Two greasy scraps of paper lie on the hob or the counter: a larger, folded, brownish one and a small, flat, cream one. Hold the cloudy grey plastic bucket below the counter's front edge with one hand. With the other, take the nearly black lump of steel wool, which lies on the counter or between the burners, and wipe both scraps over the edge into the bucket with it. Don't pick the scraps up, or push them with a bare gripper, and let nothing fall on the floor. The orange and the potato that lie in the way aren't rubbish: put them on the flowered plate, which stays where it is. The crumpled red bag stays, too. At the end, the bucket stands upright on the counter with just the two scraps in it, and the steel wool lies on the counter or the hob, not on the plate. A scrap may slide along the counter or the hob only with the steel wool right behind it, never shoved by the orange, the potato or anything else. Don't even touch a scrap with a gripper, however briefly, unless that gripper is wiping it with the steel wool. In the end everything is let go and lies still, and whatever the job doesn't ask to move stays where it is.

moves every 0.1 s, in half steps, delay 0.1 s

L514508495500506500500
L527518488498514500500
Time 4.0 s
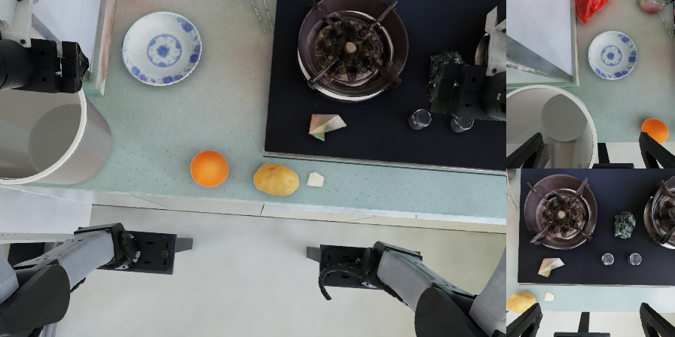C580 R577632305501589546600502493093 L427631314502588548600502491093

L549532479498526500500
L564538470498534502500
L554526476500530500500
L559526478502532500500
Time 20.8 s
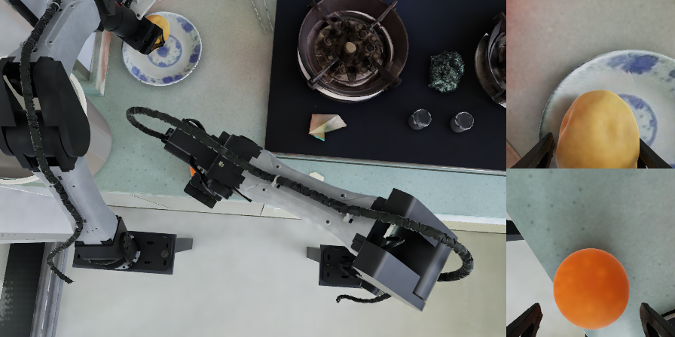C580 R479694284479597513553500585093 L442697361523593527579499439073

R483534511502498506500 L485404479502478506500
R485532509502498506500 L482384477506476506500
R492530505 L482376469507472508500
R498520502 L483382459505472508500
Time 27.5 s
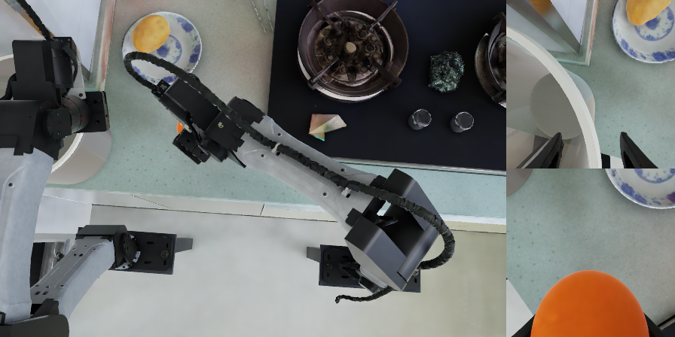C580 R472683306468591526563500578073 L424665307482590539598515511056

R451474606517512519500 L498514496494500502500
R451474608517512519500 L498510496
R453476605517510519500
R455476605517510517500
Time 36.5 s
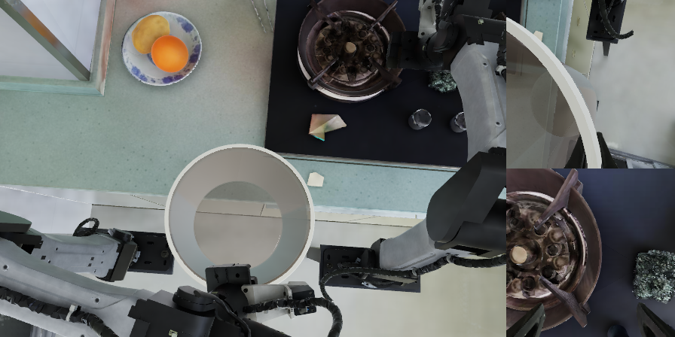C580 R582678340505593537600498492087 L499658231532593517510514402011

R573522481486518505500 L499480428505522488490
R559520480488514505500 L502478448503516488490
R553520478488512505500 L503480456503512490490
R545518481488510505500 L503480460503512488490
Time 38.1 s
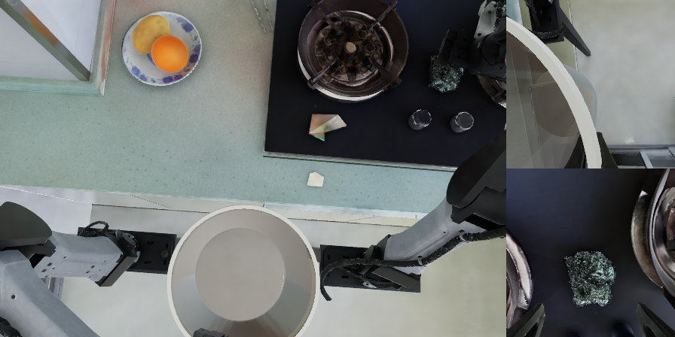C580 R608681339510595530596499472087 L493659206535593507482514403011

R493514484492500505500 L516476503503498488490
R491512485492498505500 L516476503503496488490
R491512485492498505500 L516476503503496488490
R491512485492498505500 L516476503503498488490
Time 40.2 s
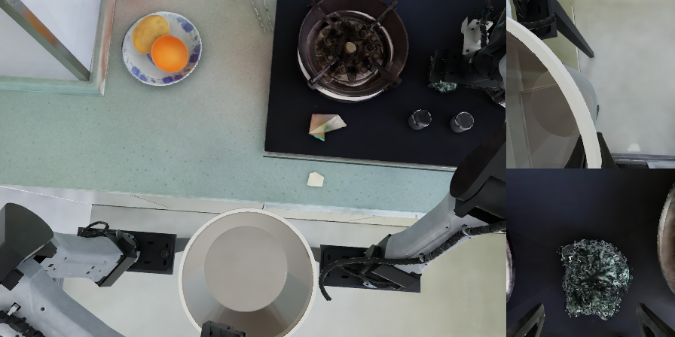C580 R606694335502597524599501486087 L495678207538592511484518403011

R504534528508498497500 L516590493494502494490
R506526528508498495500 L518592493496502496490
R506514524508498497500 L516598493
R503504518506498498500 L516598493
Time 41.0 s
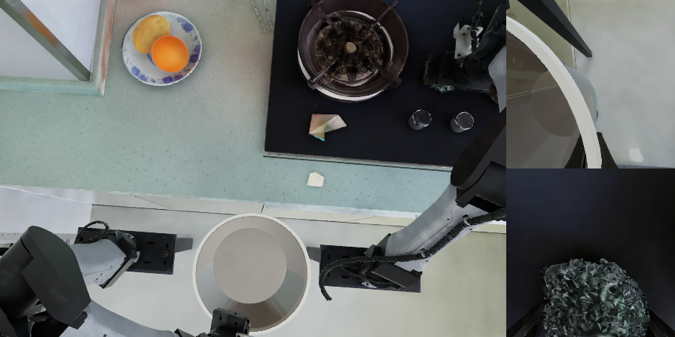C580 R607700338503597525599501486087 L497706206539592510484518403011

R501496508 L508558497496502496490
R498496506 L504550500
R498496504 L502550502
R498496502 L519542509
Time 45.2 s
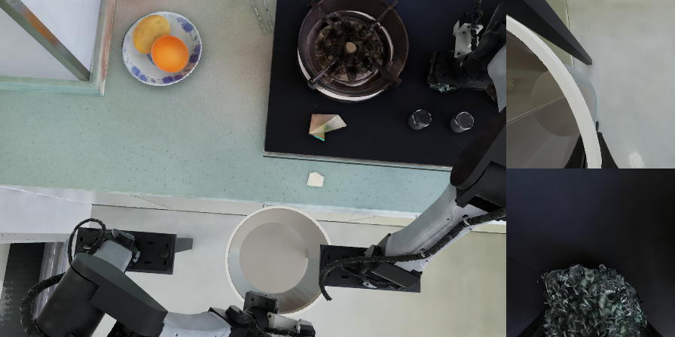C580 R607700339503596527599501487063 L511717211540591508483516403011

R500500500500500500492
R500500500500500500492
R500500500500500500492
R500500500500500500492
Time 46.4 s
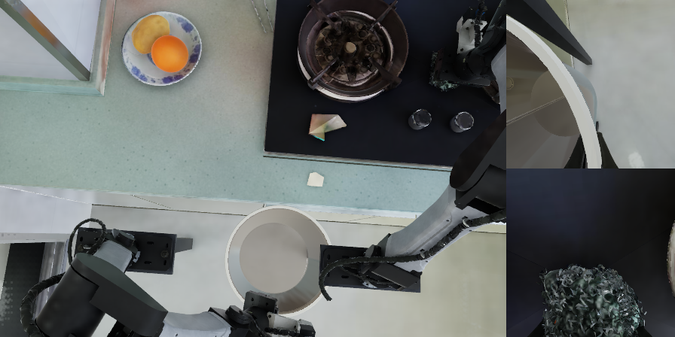C580 R605693338503596527599501483054 L511717211540591508483516403011

R445450436498522498500
R445486426494518500500
R444512422490516501500
R447516425492516501500
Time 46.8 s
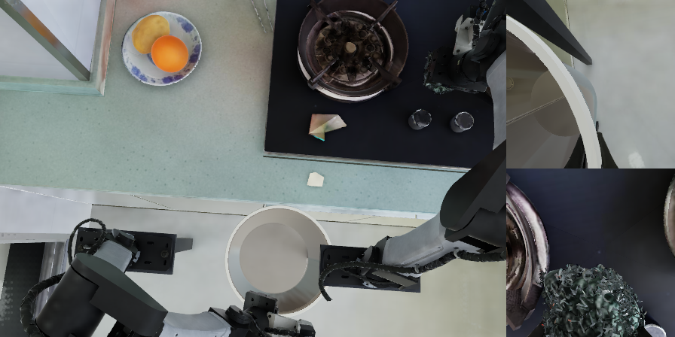C580 R595684329504596527597502478054 L511717211540591508483516403011

R449512431494514498500
R450504437498512496500
R450504441500512496500
R452508439500510496500
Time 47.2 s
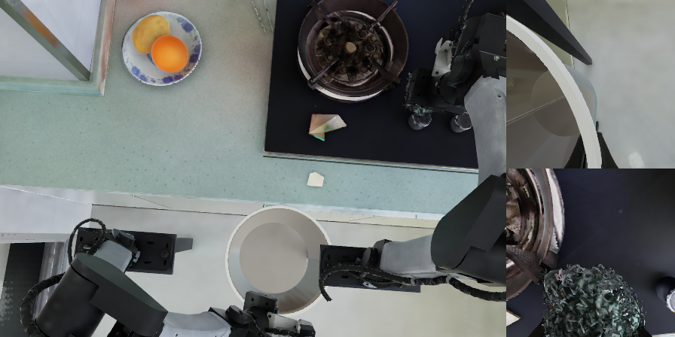C580 R584685318504597525597502475054 L511717211540591508483516403011

R452510437500508496500
R452510439502508494500
R452510441502506494500
R452512439502504496500
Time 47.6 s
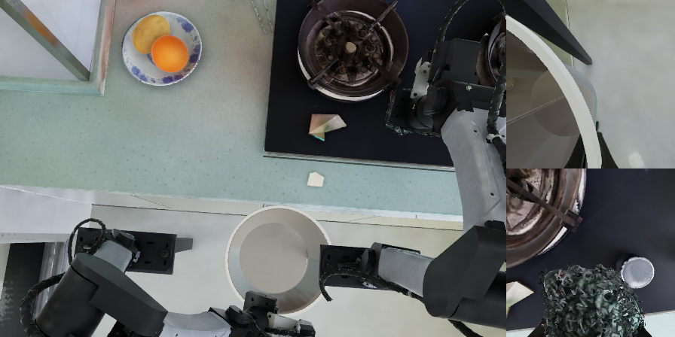C580 R573685308504597525597502476054 L511717211540591508483516403011

R454516439500504496500
R456520437500502496500
R454522437498500494500
R453526433498496494500
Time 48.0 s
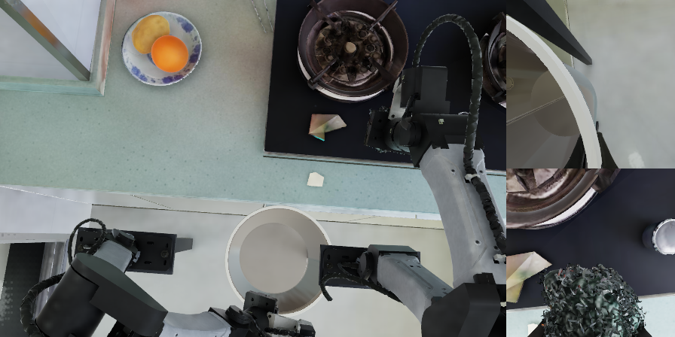C580 R563685299503596528598503480054 L511717211540591508483516403011

R455526435498496494500
R462528436496494494500
R472526446496496494500
R481526455496496494500
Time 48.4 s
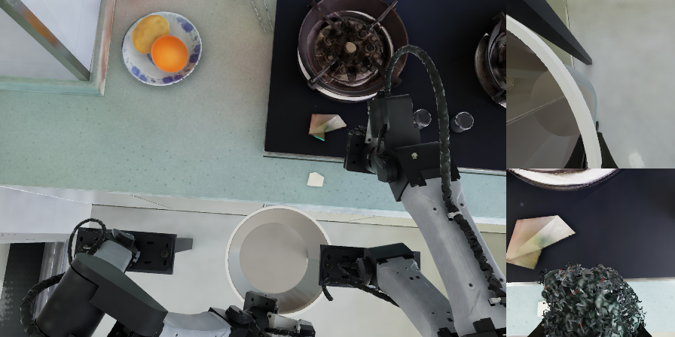C580 R554687290500596529599503489054 L511717211540591508483516403011

R487526461498498494500
R492524466497500492500
R498520476497502492500
R503518482497502492500
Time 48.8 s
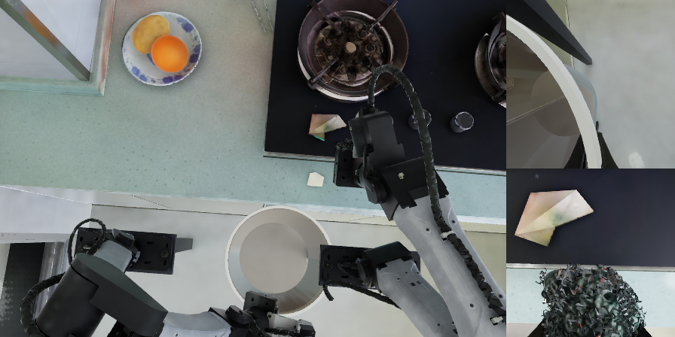C580 R549688286499596529600503494054 L511717211540591508483516403011

R507518481497502492500
R505520480497500492500
R503520480498500494500
R503520480498500494500
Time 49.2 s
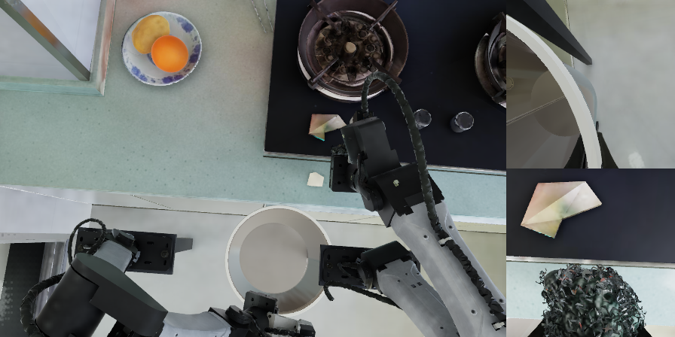C580 R547689284498596529600503497054 L511717211540591508483516403011

R505520484497502492500
R509516487497502492500
R513516491497504492500
R516516493497506492500
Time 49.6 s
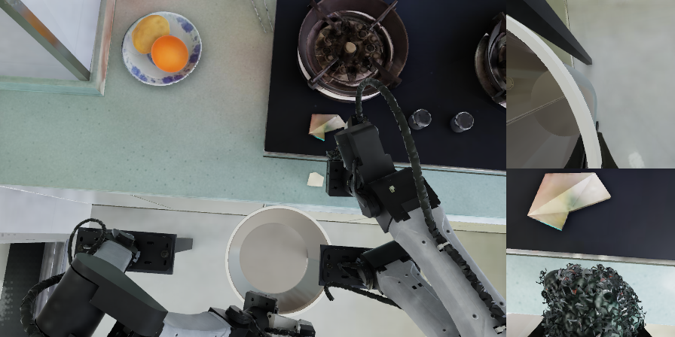C580 R546689282497596529600503499054 L511717211540591508483516403011

R516516493497506492500
R516516493497506492500
R512512495498504494500
R508506499
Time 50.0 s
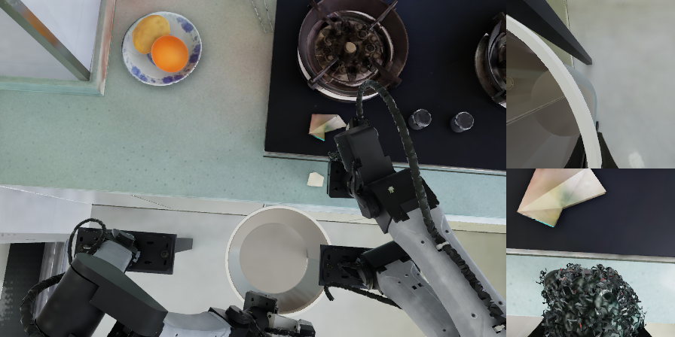C580 R548691281500596528600501497054 L511717211540591508483516403011

R504502502
hold
hold
hold
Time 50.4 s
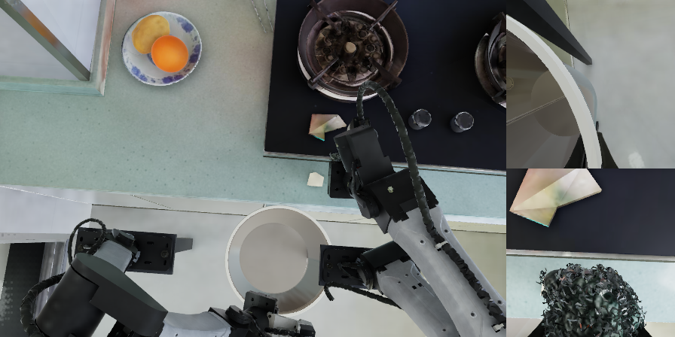C580 R548691282501596528600500496054 L511717211540591508483516403011

hold
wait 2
R498518498
R498536496
R496554494
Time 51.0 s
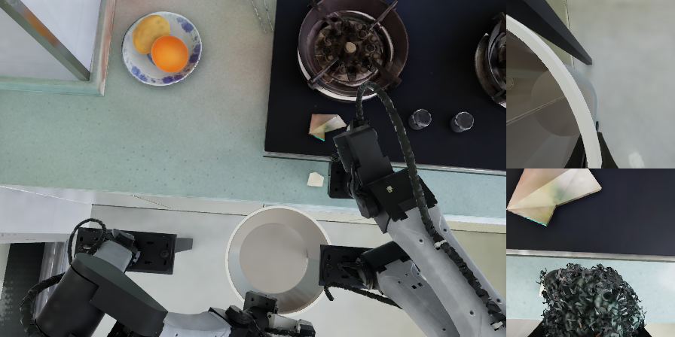C580 R548694281502596527600499496054 L511717211540591508483516403011

R492556499
R466536508506500504500
R445514516508500503500
R442498524510494505500
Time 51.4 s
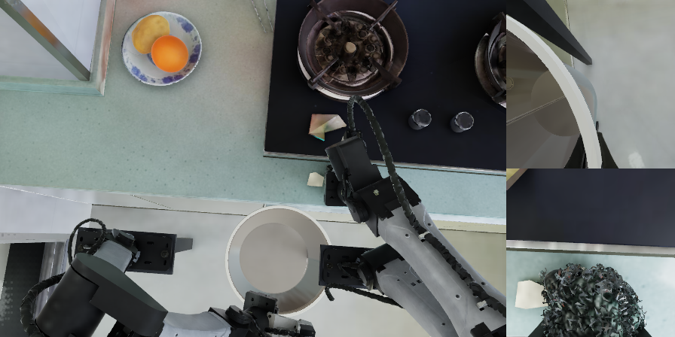C580 R546703278502597524600498499054 L511717211540591508483516403011

R452490525510490505500
R462486527508478505500
R462488525506464504500
R459488523504452504500
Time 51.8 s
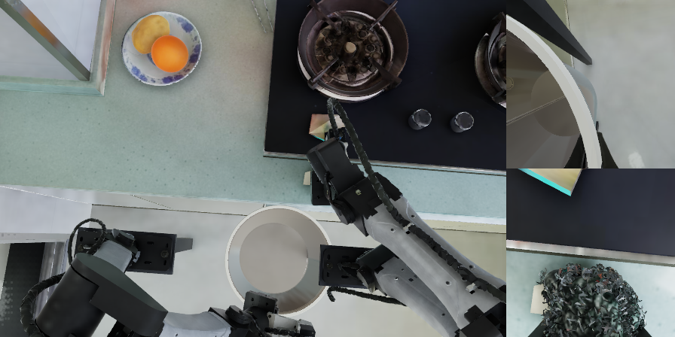C580 R541703280500597526600498506054 L511717211540591508483516403011

R455488521504444506500
R453488517502440506500
R451488513502438506500
R451488511502438506500
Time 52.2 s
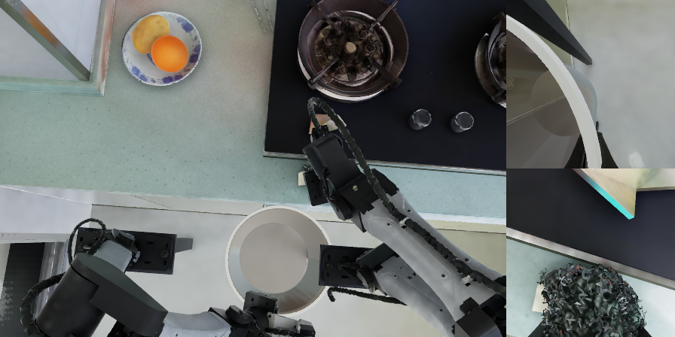C580 R537703282495596526595497530054 L511717211540591508483516403011

R450488507502438506500
R450488505501436508500
R448488502501436508500
R448488500501434508500
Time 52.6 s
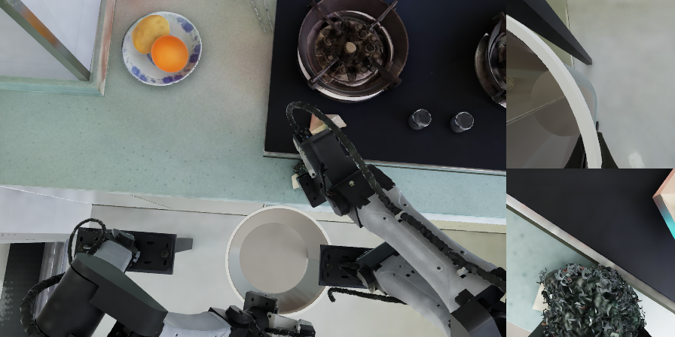C580 R532703282488597523584498554054 L511717211540591508483516403011

R450488495501436508500
R449490491501434508500
R451490489501436508500
R453490487501440508500
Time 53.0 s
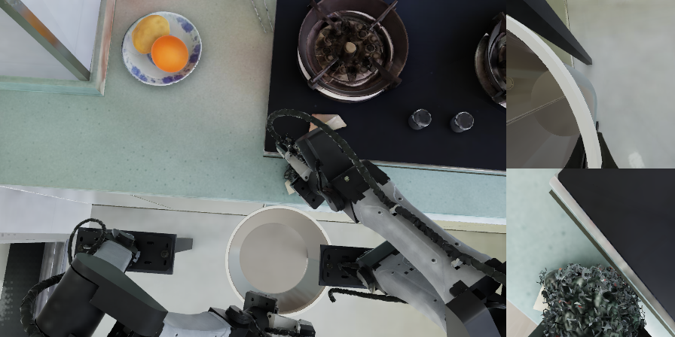C580 R528703281482597518566498575054 L511717211540591508483516403011

R457490485499446508500
R456490467499460508500
R453490451498474506500
R452490439498484506500
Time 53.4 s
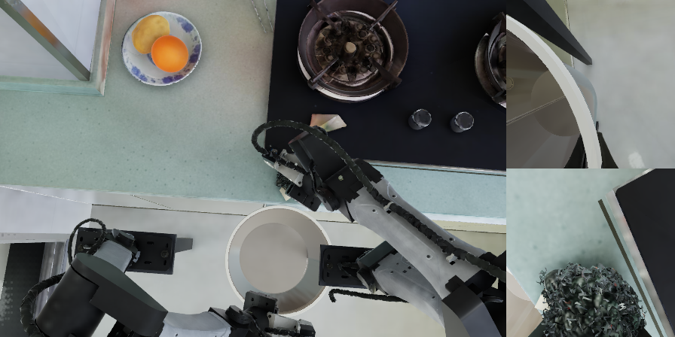C580 R522702278478596514548498588054 L511717211540591508483516403011

R461492434496494506500
R470494436
R472496438496506502500
R481476453496516502500
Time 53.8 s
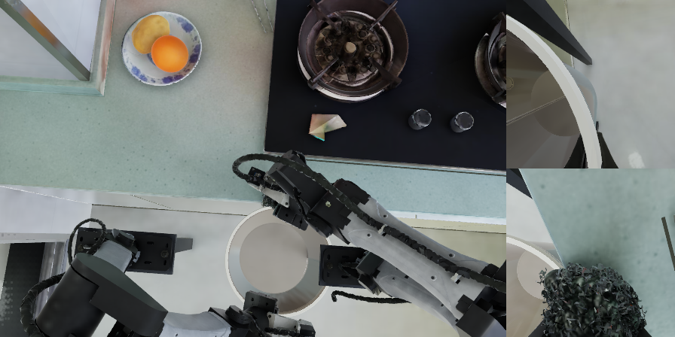C580 R515702268475596513542499591054 L511717211540591508483516403011

R490458471496528502500
R506430498498542502500
R509410515500548502500
R511426515500540500500
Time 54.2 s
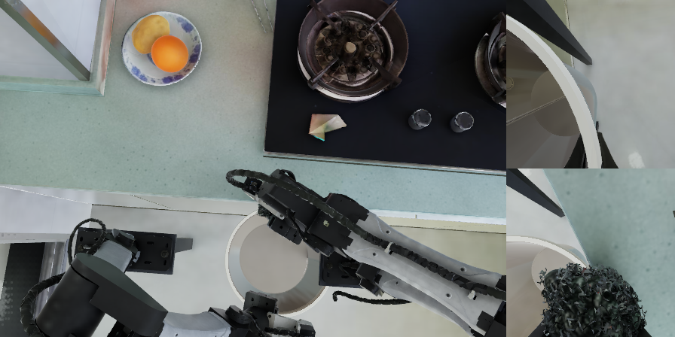C580 R514694265476596516555500584054 L511717211540591508483516403011

R534450526496542498500
R557472536494546496500
R570480553496550498500 L487500493
R564482560500544502500 L473500484
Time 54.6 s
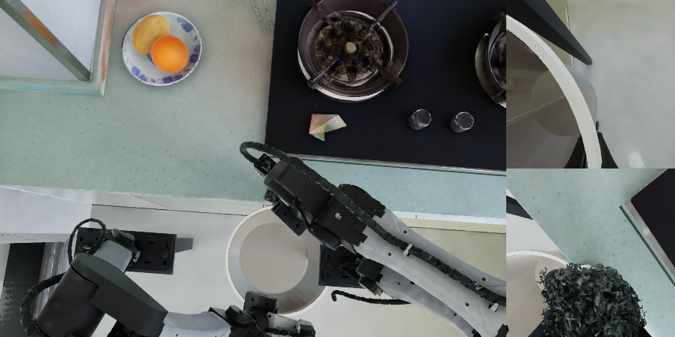C580 R521690271482596520573500568054 L511717211540591508483515403011

R547484549502532502500 L469500484
R545486549502530504500 L462500499
R546488553502530504500 L463498521
R542488551502526504500 L470496530
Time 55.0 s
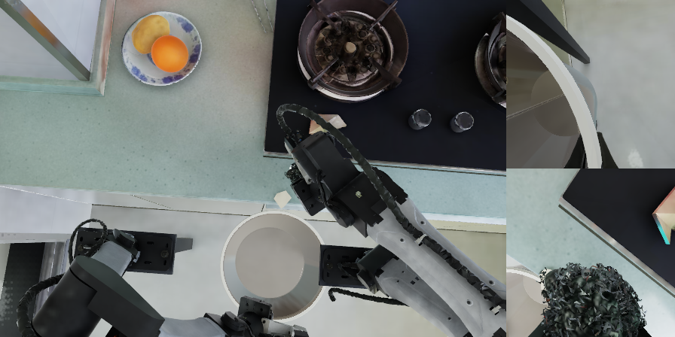C580 R532689280487596523587499550053 L507718209539592507483515403011

R540490555502526504500 L481494519
R538488564504526506500 L491494511
R532486560504524506500 L495496508
R537486566506526506500 L495496508
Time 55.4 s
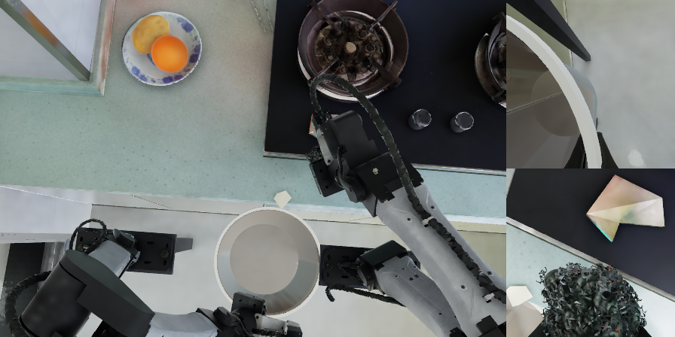C580 R541691287493597523595499532053 L505718211539592507483515403011

R539486569506528506500 L495496510
R534486564508524505500 L493496511
R539488568508526505500 L495498508
R541488569508528505500 L498498506
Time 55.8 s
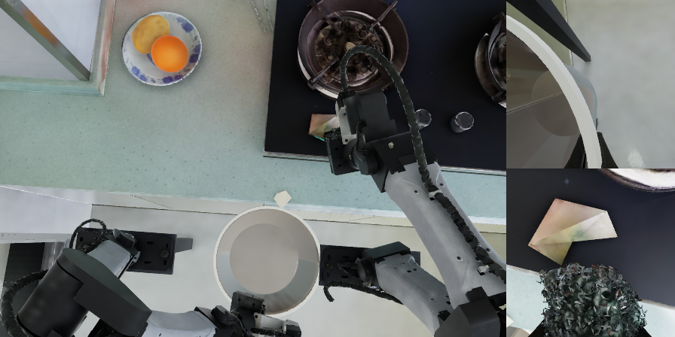C580 R549691295497597524599499517053 L504717211540591507483515403011

R539488568508528503500 L498500504
R536486564508528503500
R530486556508524503500
R528486552508522503500
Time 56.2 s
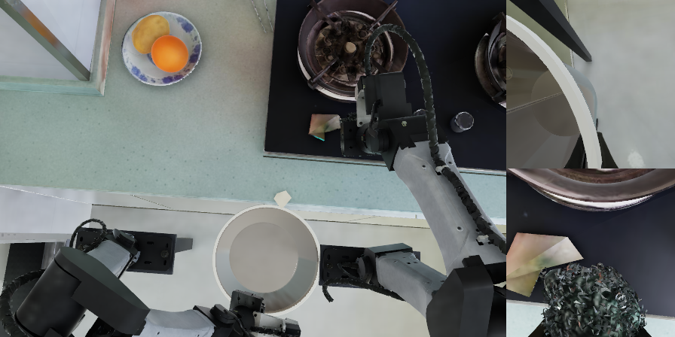C580 R556691302500597525600499502053 L504717212540591508483515403011

R525488546506520502500
R521488539506516502500
R512486531506510502500
R512486527506510502500
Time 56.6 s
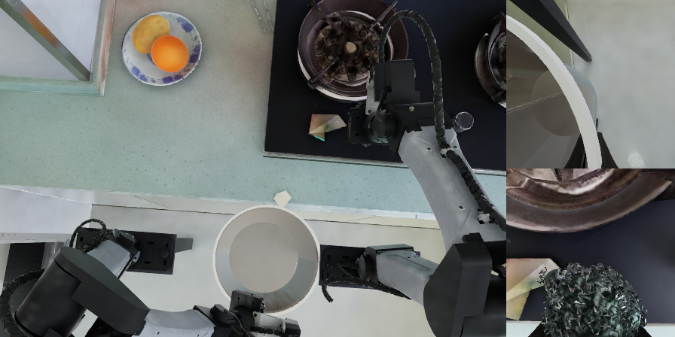C580 R560692307502597525600499493053 L504717212540591508483515403011

R510488527506508502500
R512488529506510502500
R514490529506510502500
R514488531506510502500
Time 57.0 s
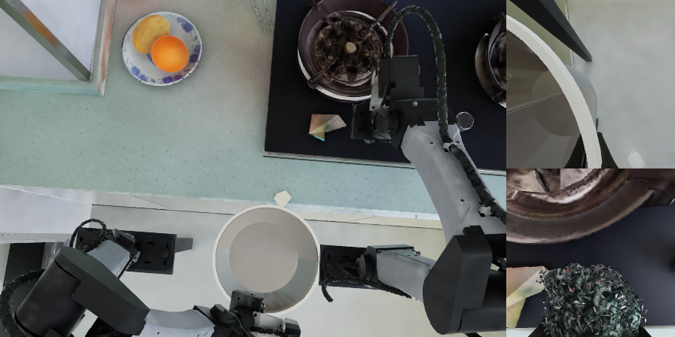C580 R561692308503597525599499489053 L504717212540591508483515403011

R510488527506508502500
R504486524506504502500
R501486518506502502500
R501486518506502502500
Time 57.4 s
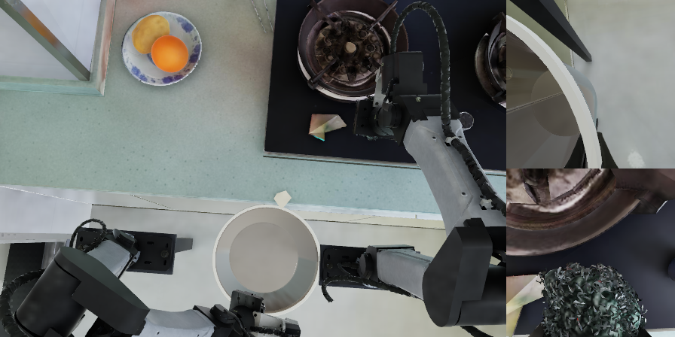C580 R562692310504597525599499487053 L504717212540591508483515403011

R501488516506502502500
R501488516506502502500
R499490514
R499494510
R498496506
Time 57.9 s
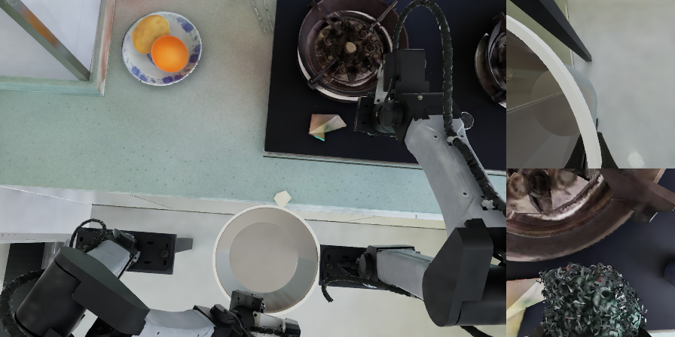C580 R563690312504596527599500486053 L504717212540591508483515403011

hold
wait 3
R492500495500492500500
R483498489500486500500
R468494478500472500500
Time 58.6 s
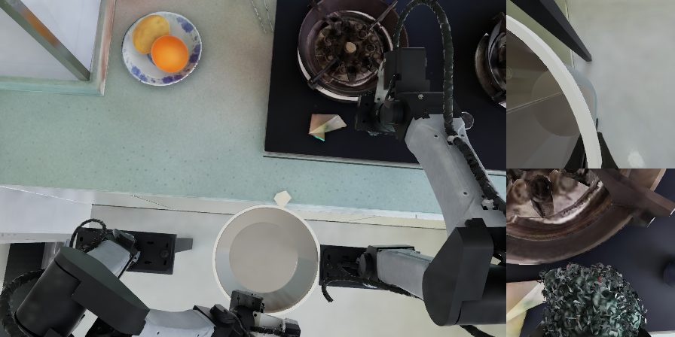C580 R563690312504596528599500486053 L504717212540591508483515403011

R456490467500458500500
R445488456500448500500
R442490448498442500500
R442496446496442498500
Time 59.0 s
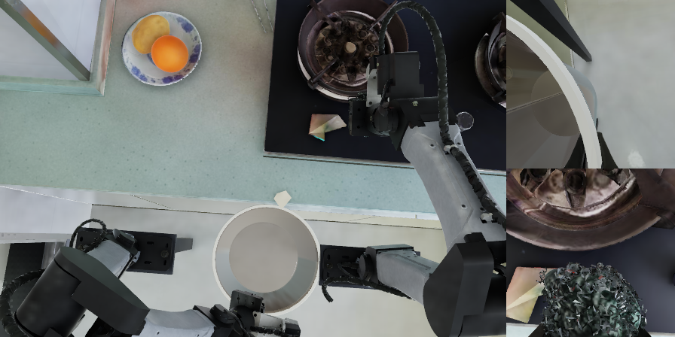C580 R556688309498595530600500506053 L504717212540591508483515403011

R442500442494440498500
R442502442494440498500
R442504440494440498500
R444506440494440500500
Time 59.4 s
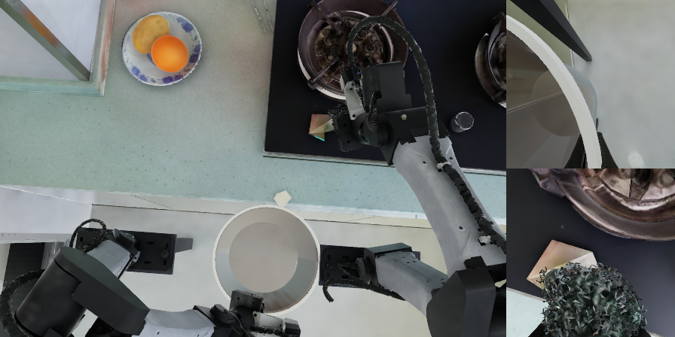C580 R547687304491595528595499532053 L504717212540591508483515403011

R444508440494440500500
R446510440496440500500
R444512440496440500500
R444514440496440500500
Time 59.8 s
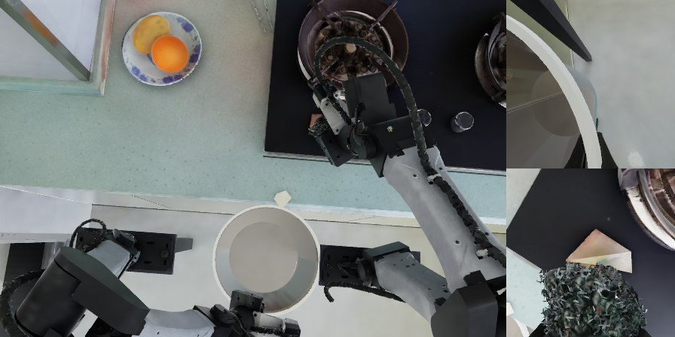C580 R539687298484596524582499557053 L504717212540591508483515403011

R446514442496440500500
R448516441496440500500
R448516441496440500500
R448516441496440500500
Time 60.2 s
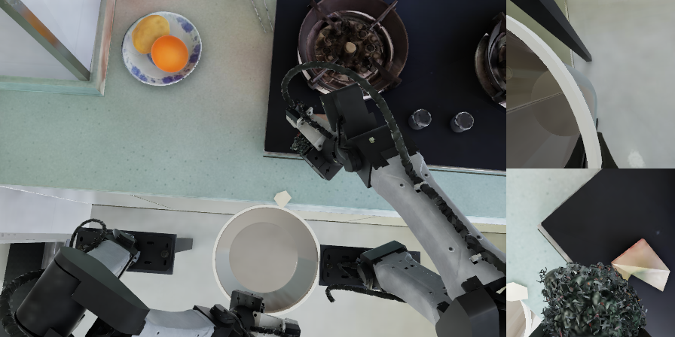C580 R530689292479596519564499577053 L504717212540591508483515403011

R448518441496440500500
R454522445496442500500
R458528449496444500500
R469540458494458500500
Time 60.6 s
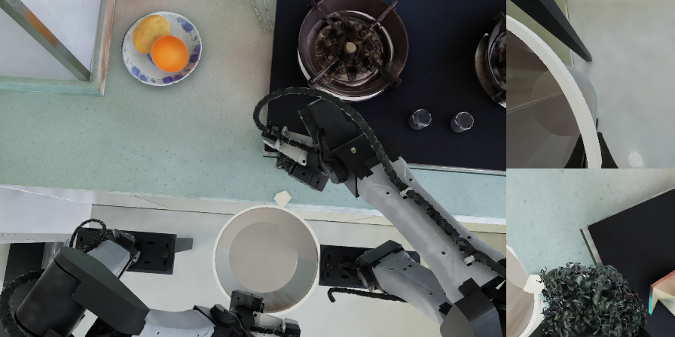C580 R523690287475596514544499590053 L504717212540591508483515403011

R475550464496470500500
R484562469496480500500
R490566473496488502500
R485548463498492502500
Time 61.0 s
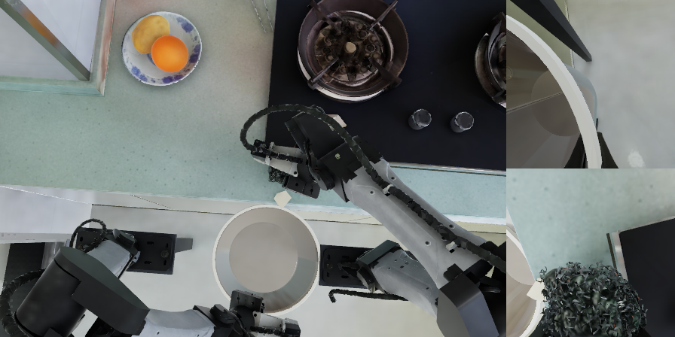C580 R520699283475596508531500595053 L504717212540591508483515403011

R480528447500492504500
R476512436500494504500
R481502433
R485500433
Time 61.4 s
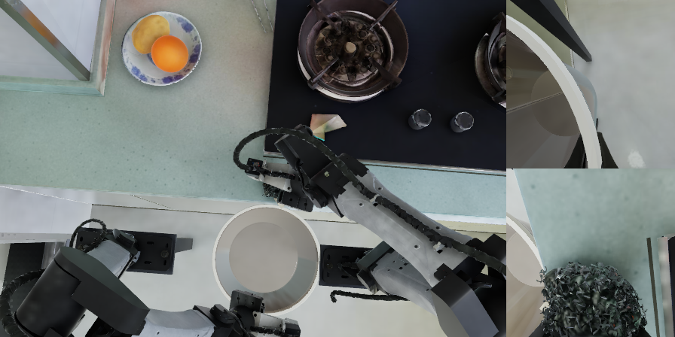C580 R516702275473596507526500596053 L504717212540591508483515403011

R489502433
R494500436498508498500
R496494442498512498500
R506468466498526496500
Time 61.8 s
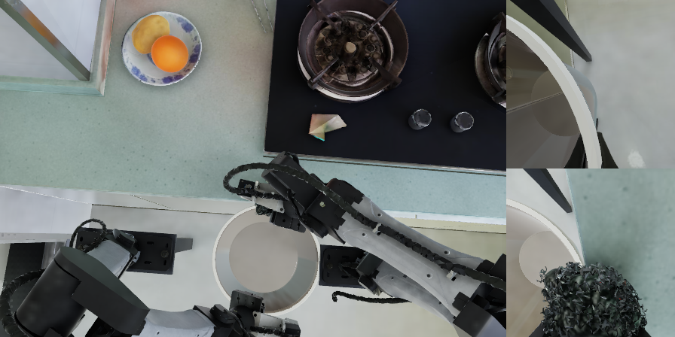C580 R512700266471595508526500597053 L504717212540591508483515403011

R517446483498540496500
R530434506498550494500
R533428518498554496500
R554454528495556492500
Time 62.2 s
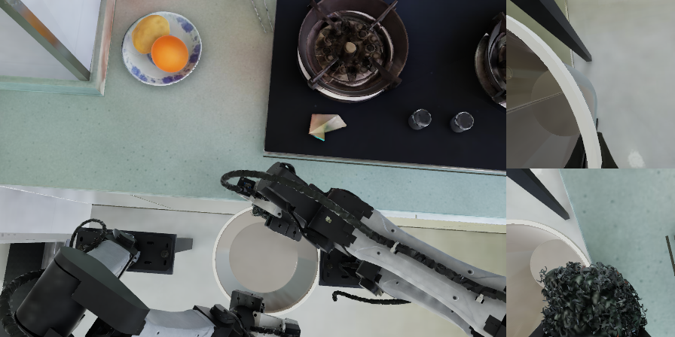C580 R511690266471595514544501590053 L504717212540591508483515403011

R573478537493556490500
R583498544493554490500
R584502548495550492500
R558500532500534496500
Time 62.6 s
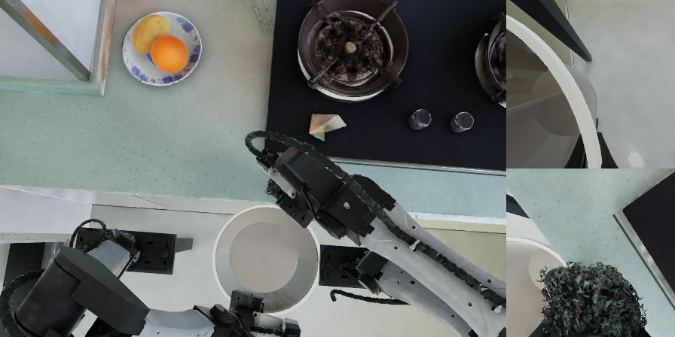C580 R522688275479596519570502572053 L504717212540591508483515403011

R554500534500530498500
R555502538500532498500
R548502533500528498500
R547504537500528498500
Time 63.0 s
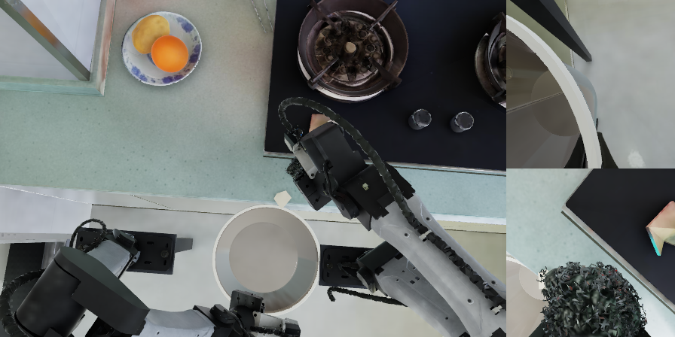C580 R532688282484596523583500556053 L504717212540591508483515403011

R547502545500530500500
R541500541502526500500
R541500545504530500500
R543500549504532500500
